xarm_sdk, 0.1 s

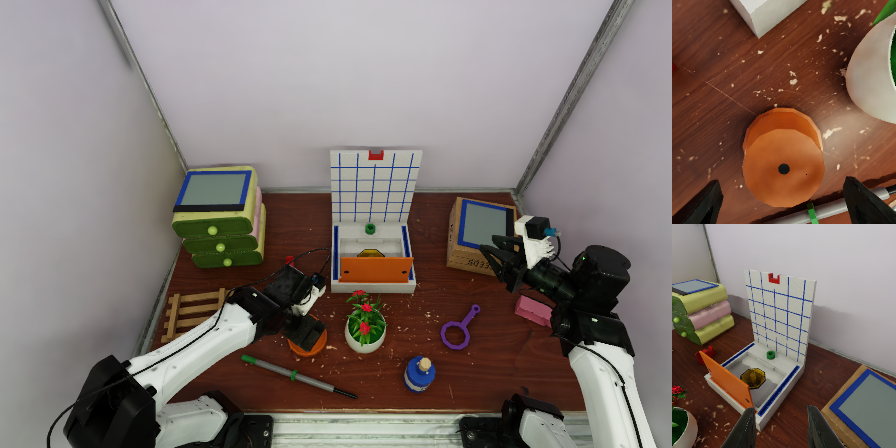R 298 -252 305, 79 58 -20, 59 -81 -1, 34. L 217 147 101, 30 -23 -93, -60 -80 0, 86. Camera -117 54 883, 63 2 -78, 1 -100 -1
right.set_servo_cartesian([298.4, -252.0, 305.2, -178.3, -78.5, 34.4])
right.set_gripper_position(324)
left.set_servo_cartesian([217.0, 147.0, 100.7, -179.9, -22.0, -37.2])
left.set_gripper_position(827)

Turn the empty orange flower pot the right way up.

right.set_gripper_position(323)
left.set_servo_cartesian([221.1, 145.7, 78.6, -179.8, -21.3, -35.3])
left.set_gripper_position(837)
